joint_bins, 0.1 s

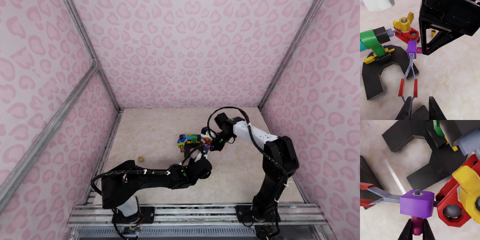R joints 22 105 80 -58 -20 -33, 316 -116 94, -3 37 -93, 83 -52 -23, 12. L joints -69 91 48 3 -31 -23, 230 -50 118, 71 -41 -57, -50 -86 0, 22. Camera -133 67 872, 66 0 -75, -1 -100 -1

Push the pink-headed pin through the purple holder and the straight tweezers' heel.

128 127 127 130 127 128 0 128 128 128 128 128 128 61
